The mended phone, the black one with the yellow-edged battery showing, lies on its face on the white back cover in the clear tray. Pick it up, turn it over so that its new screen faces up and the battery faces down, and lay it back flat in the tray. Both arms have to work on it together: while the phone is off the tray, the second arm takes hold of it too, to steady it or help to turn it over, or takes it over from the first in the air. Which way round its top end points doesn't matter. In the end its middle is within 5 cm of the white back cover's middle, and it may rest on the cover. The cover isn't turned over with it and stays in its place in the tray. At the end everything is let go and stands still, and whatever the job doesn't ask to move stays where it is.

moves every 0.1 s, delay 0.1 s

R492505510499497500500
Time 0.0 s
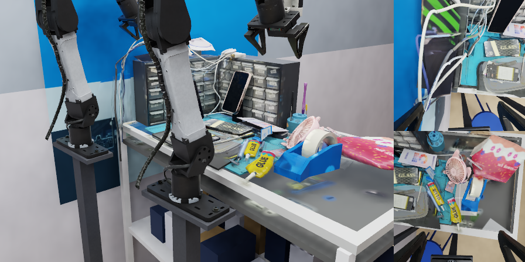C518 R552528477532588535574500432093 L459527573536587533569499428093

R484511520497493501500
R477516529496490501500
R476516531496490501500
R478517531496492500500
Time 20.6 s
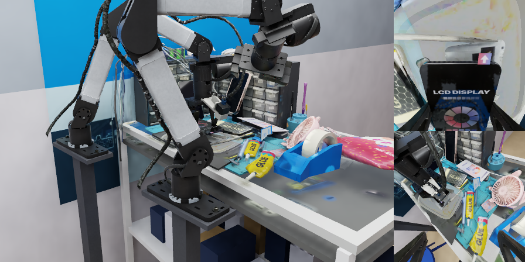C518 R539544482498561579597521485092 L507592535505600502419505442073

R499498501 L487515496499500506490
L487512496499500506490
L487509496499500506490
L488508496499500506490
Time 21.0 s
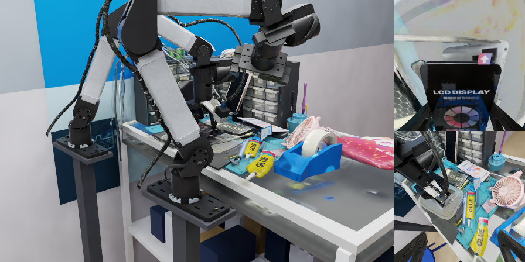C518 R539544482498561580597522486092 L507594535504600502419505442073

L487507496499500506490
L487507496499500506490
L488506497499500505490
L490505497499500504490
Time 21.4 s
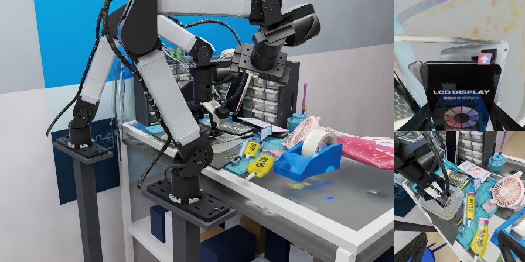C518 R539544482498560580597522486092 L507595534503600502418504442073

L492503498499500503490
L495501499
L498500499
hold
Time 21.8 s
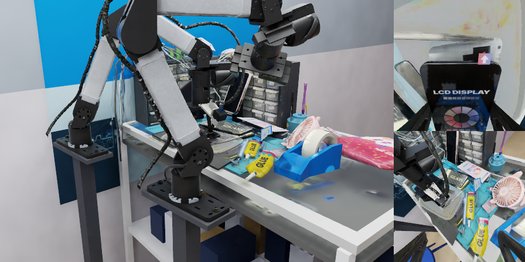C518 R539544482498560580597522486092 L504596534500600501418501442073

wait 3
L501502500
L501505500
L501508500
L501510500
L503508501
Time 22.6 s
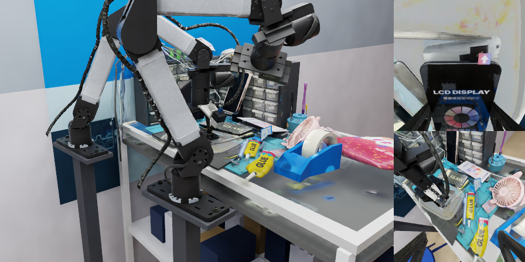C518 R539544482498560580597522486092 L503598534499600501418499442073

L504507501
L505509501
L504511501
L500500500500500500490
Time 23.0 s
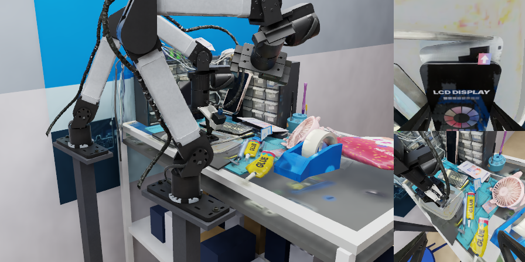C518 R539544482498560580597522486092 L503599534499600501418500442073

L500500500
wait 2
L502500500500500499516
L502500500500500499517
L502500500500500499513
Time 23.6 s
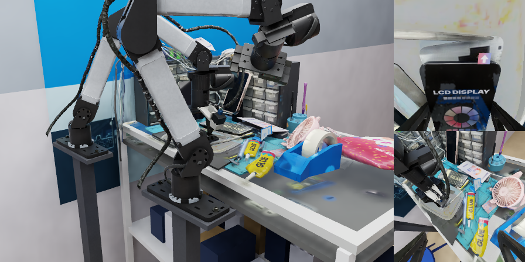C518 R539544482498560580597522486092 L503599534499600501418500442081

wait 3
L502492500
L502484500
L502467500
L501452500
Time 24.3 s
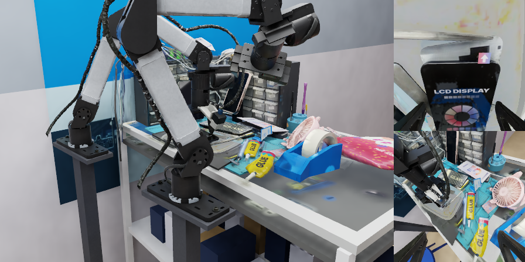C518 R539544482498560580597522486092 L504598534499600501418500442088

L496439499
L489430497
L481431495
L475436493
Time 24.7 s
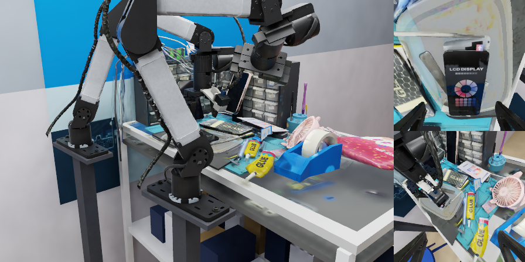C518 R539544482498560580597522486092 L506582534501600502418502442088

L476457494
L482475495499500503500
L488487497
L492490498
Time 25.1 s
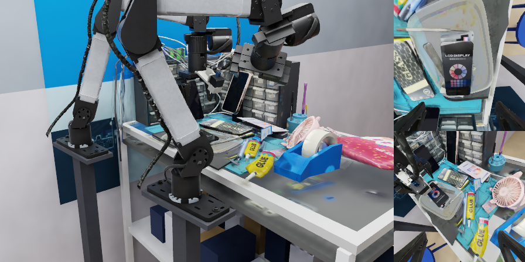C518 R539544482498560580597522486092 L501571533499600501418500443088

L496490499
L498490499
L499491499
L499492499
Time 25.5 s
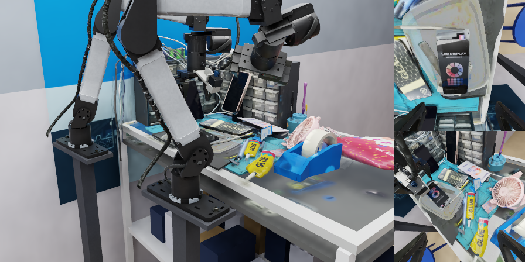C518 R539544482498560580597522486092 L500571533498600501418499443088

L499494499
L500497499
hold
hold
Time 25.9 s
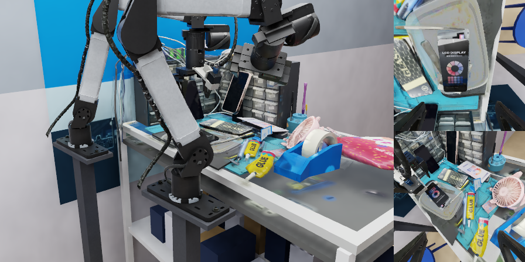C518 R539544482498560580597522486092 L500569532499600501418500443088

hold
hold
hold
hold
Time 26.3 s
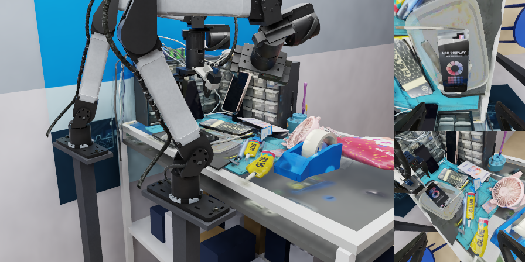C518 R539544482498560580597522486092 L500569532499600501418500443088

hold
hold
hold
hold
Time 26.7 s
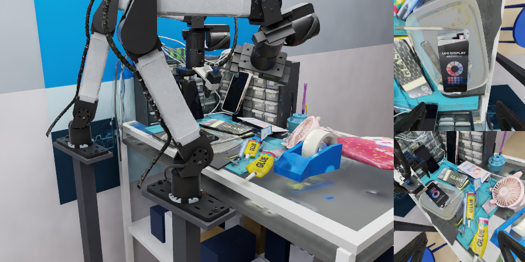C518 R539544482498560580597522486092 L500569532499600501418500443088

hold
hold
hold
hold
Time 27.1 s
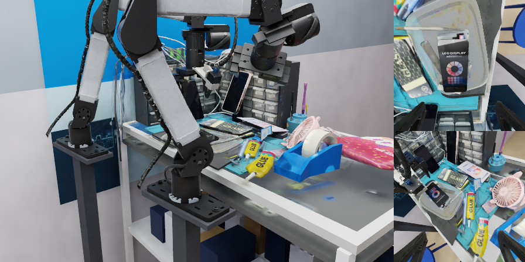C518 R539544482498560580597522486092 L500569532499600501418500443088

done
